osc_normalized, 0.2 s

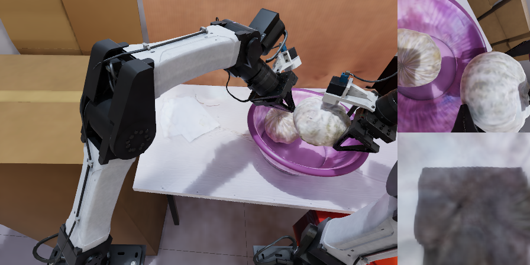R 236 -325 183, 21 30 -93, 83 -55 1, 84. L 307 -220 196, -12 -75 -65, -60 -47 65, 0. Camera -81 0 558, 64 1 -76, 1 -100 0

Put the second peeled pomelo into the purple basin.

[0.063, -0.182, -0.079, -0.025, -0.013, 0.004, -0.78, 0.011, -0.189, -0.035, -0.071, -0.032, 0.013, 1.00]
